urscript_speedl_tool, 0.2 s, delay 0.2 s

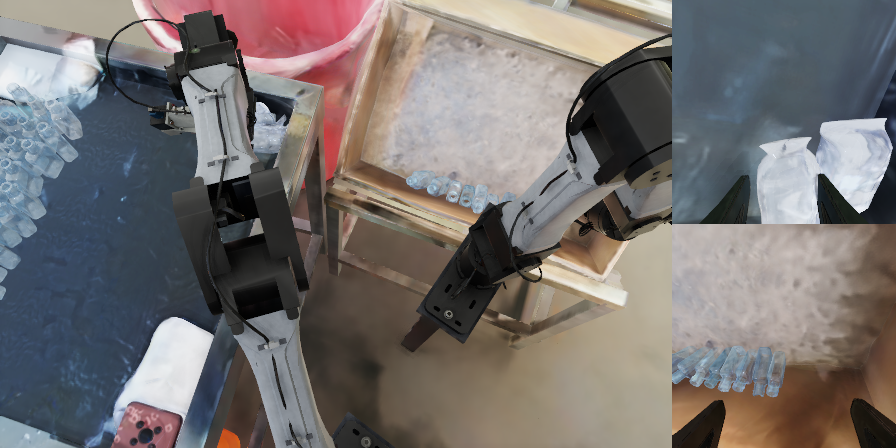R 394 768 359, 7 82 57, 94 14 -32, 91. L -161 706 432, -7 97 23, 4 -23 97, 48. Camera 732, 0 93 37, 100 0 0

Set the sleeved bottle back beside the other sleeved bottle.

speedl(in_tool([0.000, 0.000, 0.000, 0.00, 0.00, 0.00]), a=5) # right
rq_move(1) # right
speedl(in_tool([0.003, 0.000, -0.004, 0.00, 0.00, 0.00]), a=5) # left
rq_move(122) # left
